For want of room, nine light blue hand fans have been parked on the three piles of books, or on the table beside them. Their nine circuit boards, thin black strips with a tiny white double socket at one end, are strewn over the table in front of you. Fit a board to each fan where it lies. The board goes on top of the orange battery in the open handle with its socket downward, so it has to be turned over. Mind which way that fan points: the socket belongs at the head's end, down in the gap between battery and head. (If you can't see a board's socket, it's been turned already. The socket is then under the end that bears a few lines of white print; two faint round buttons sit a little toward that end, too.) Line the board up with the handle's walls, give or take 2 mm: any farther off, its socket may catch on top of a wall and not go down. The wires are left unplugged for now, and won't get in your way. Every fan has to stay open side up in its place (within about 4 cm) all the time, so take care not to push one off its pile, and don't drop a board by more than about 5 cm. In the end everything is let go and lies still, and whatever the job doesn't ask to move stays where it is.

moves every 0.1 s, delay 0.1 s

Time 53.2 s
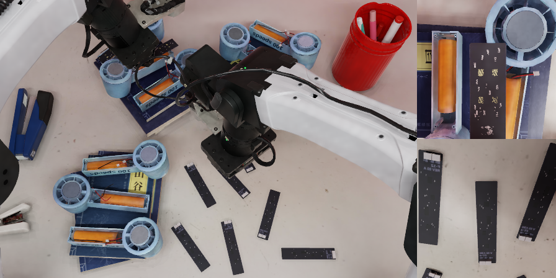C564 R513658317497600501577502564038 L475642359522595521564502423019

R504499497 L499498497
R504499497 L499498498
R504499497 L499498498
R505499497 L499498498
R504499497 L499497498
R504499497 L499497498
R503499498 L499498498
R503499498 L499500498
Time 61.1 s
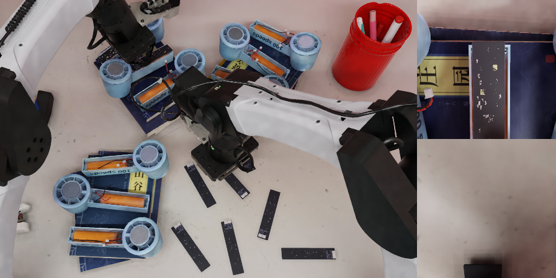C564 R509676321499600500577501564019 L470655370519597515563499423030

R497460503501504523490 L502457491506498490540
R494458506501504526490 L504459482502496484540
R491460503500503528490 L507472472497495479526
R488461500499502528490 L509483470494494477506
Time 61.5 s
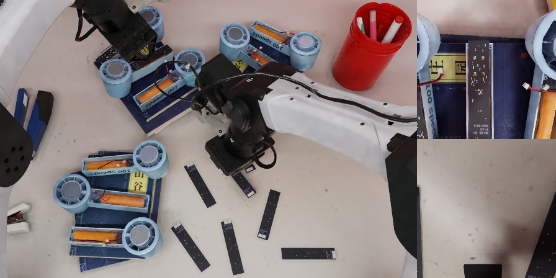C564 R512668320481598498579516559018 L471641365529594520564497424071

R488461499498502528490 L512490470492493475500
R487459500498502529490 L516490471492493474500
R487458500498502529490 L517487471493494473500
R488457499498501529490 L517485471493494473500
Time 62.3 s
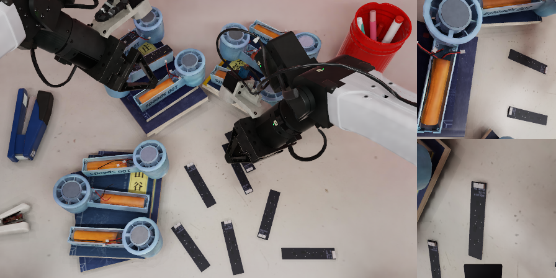C564 R512656319443582492570553548018 L475635344562577510563458435074

R488453498498501530490 L517487468489497473500
R488452497497501530490 L517485468488497473500
R489451497497500530490 L518484467488498473500
R489451497497500530490 L519485466488499473500
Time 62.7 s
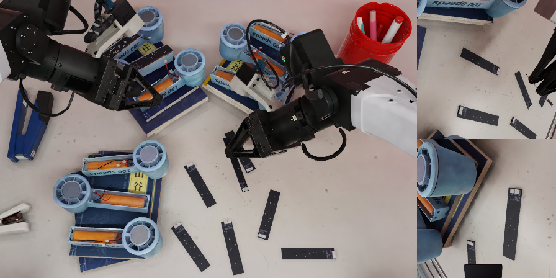C564 R511649318426567489558570541018 L479633333578562505554437444074

R490450496497500530490 L518485465487500474500
R490449495497500530490 L518485466487501474500
R490448496497499530490 L518484467486502474500
R489447497498499530490 L519484466486503474500
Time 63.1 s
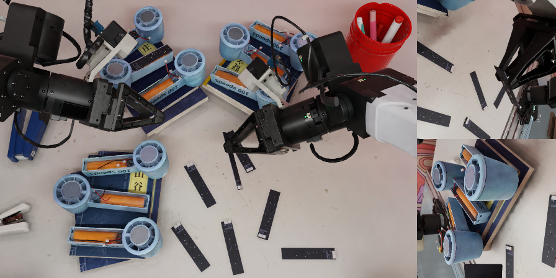C564 R510642317413548488542585533018 L483631322590544501540420455074

R488448496498498530490 L521484466486504475500
R487448494498498530490 L521483467487504475500
R485448495499497529490 L524482471487505476500
R483449497501497527490 L524481477489505477500
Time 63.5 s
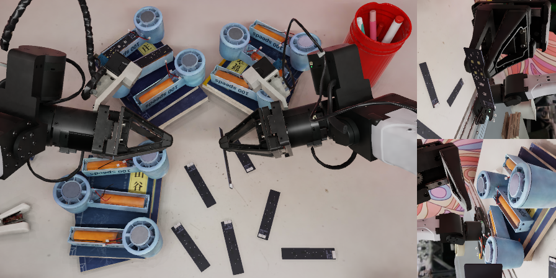C564 R507636315404526488523595523018 L488630310597524495521407469074

R486450499504496523490 L520480485493505481500
R486456498506495518490 L519482490497504486500
R487466497507496512490 L518488493499503491500
R489474495507496508490 L515491496501501494500
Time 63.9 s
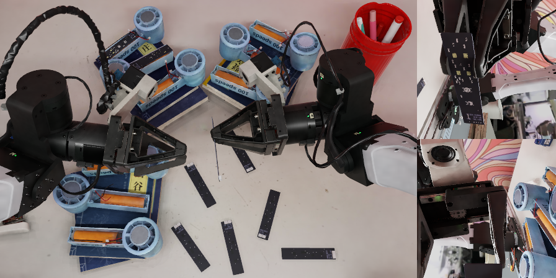C564 R504629316401509488507598518018 L495626306599508490505403477074

R491479495507497506490 L512497499501500496500
R493483496506498505490 L510503501
R494486498505499504490 L510506501
R495487498506499503490 L510505501
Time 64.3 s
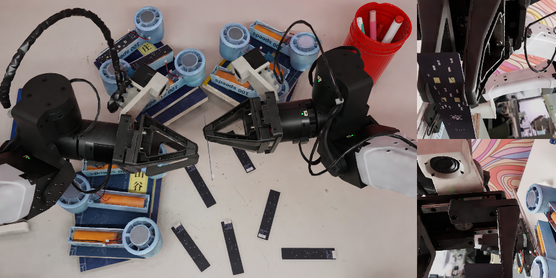C564 R501626315401506486503598519018 L499624305599504488501403476074

R495488499506500503490 L510504500
R496488499506500503490 L508504501
R496488500506500503490 L506504502
R497488500506500503490 L503504504
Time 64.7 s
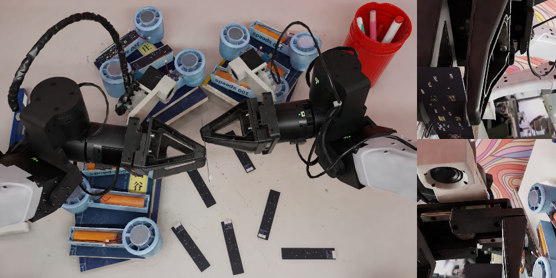C564 R500626315401505485502598519018 L501624304599504488501403476074

R498488500506500503490 L503504503
R498488500506500503490 L502503503
R498488500506500503490 L502503503
R498488500506500503490 L502503502
R498488500506500503490 L502503502
R498488500506500503490 L502503502
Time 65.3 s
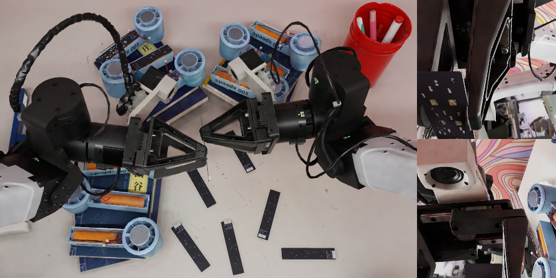C564 R500626315401505485503598520018 L501624304599504488501403476074

R498489500505500503490 L502503502
R499490500504500502490 L502503502
R500492500503500502490 L502503502
R500493500 L501502501
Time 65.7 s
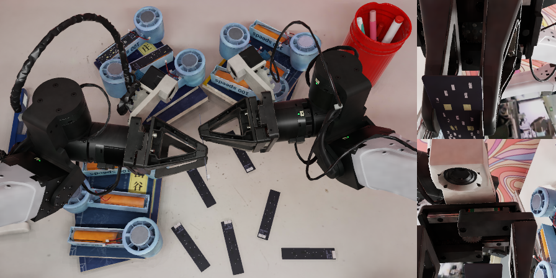C564 R500625315401504486501597522018 L502625305599504489501403476074

R500494500
R500495500
R500495500
R500496499 L500502499
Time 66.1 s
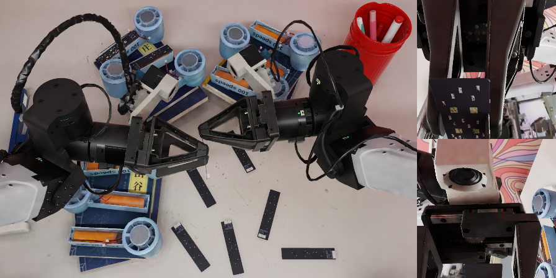C564 R499624315401504486500597523018 L502625305599503489501403475074

R500496499 L500502499
R500496500 L500502499
R500496499 L500502499
R500496499 L500502499
R500496500 L500502499
R500496499 L499502499
R500496500 L499502499
R500496500 L499502499
R500496500 L499502499
R500496500 L499502499499500501460
R500496500 L499502499499500501460
R500496500 L499502499499500501460
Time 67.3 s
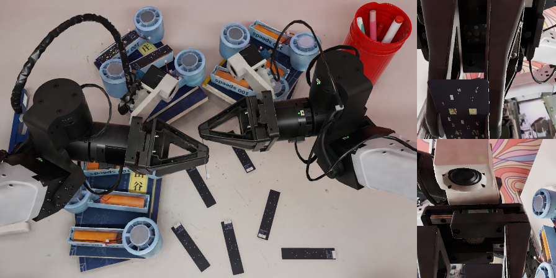C564 R499624315401504486500597524019 L502625305599504489501403476035

R500497499 L499502499499500501465
R500498500 L500499499501500500474
L500497499502501499483
L500497499502501499483
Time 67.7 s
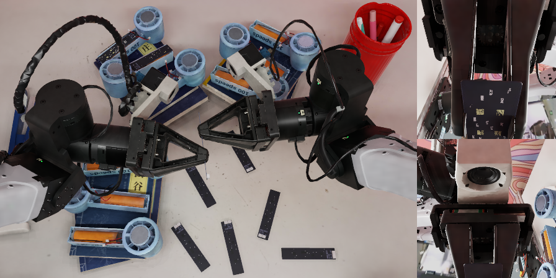C564 R499624314401503485499597524019 L502626305599505490502403478019

L500497499502501499483
R501499500500500499514 L500497499
R501499500500500499513 L500497499
R501499500500500499511 L500497499
R501498500 L500498499
R500496501 L500498499
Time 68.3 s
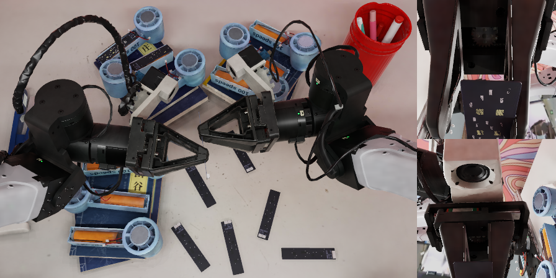C564 R499624314401504485500597523030 L502626305599504490502403477019

R500496501
R509496503 L493498501
R517496505 L486498503501500500490
R522499502499501493500 L477499498496498506490
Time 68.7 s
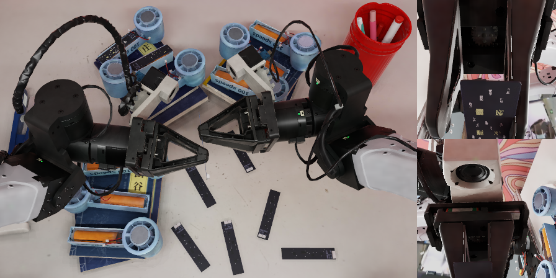C564 R500624314401504485501597523030 L501625305599504489501403476019

R525503497497501486500 L470499495492496513490
R523508489494500480513 L466500488488496518490
R523518483491500476513 L466504486484496521490
R523533480487501472507 L465513483480494524490
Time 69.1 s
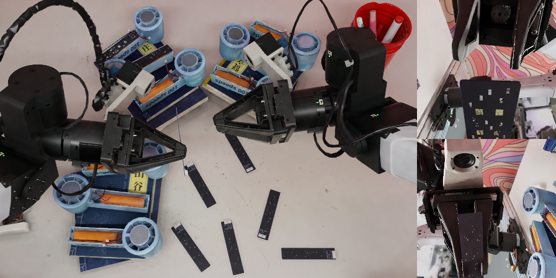C564 R505621316402514488511596525039 L493621305599512494511403478019

R523539477486502470500 L463520479477493525490
R523536476487503470500 L461520476477492526490
R523532477488504471500 L461516475478491526490
R522528480490505472500 L461514474479490525490
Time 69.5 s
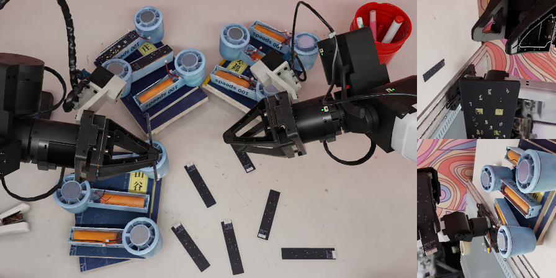C564 R511630312409539489538592514042 L483623303595532499531405495019

R521524482492506473500 L461512473480489525490
R519523482493506473500 L461511472481488524490
R519523484493507473500 L461510473482488524490
R519523486493509473500 L461510473482487523490
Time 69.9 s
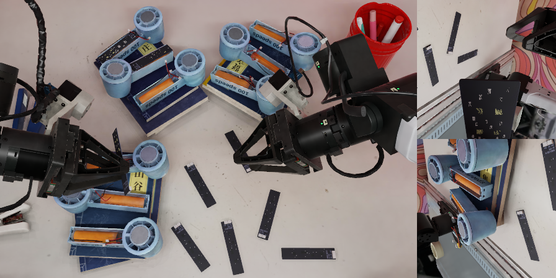C564 R517638307424564490563577506042 L472625298585553504552416515019

R519523487493511473500 L461509473483486523490
R519522487494512473500 L461509472483485523490
R519522488494513473500 L461509471484484523490
R520523489495513473500 L462510471484482522490
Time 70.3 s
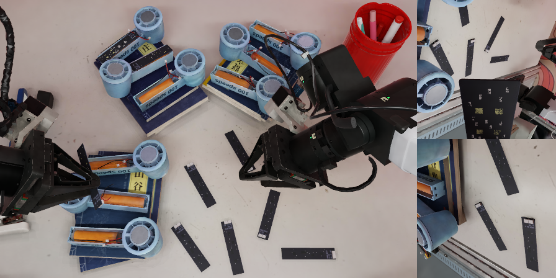C564 R520645303441581493581559498042 L462626293572569508564430531019

R521524489495514473500 L462512470484481522490
R521525490496515473500 L468517468484480522490
R520525490497515474500 L475520469485480521490
R518521492497512479500 L482518474488484516490
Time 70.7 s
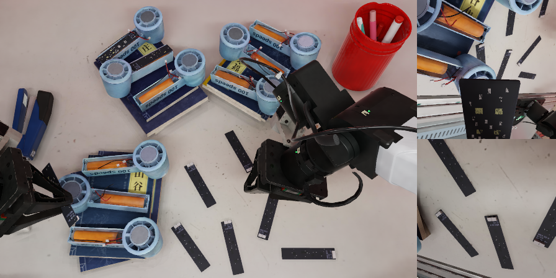C564 R523649301459591497591541490042 L455629288558580513569443545019

R518523493496512479500 L486516479479473509490
R518524493496512480500 L488512486473463503490
R517523491496511480500 L490510488470458500490
R515517492497509485500 L492509488476468500490
